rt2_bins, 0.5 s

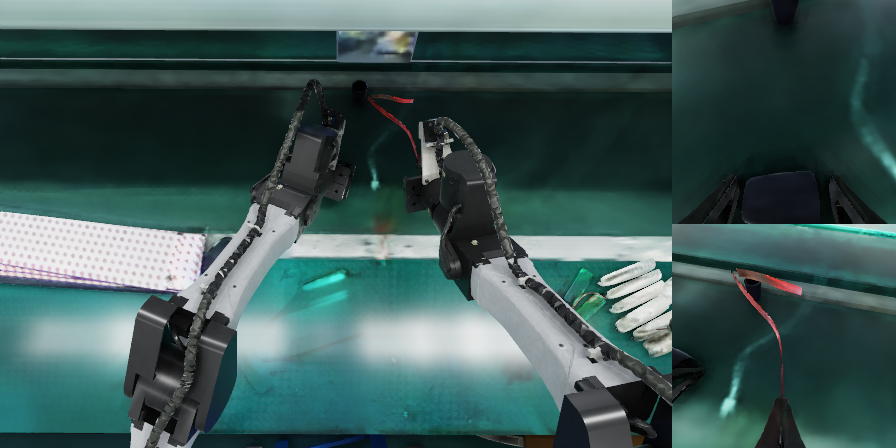R 582 -143 93, 85 15 -51, 20 -98 5, 1. L 622 12 10, 66 -23 -71, -33 -94 0, 67. Camera 252 1 683, 35 0 -94, 1 -100 0

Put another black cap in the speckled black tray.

0 128 128 128 128 128 128 255 129 129 124 129 127 128 229
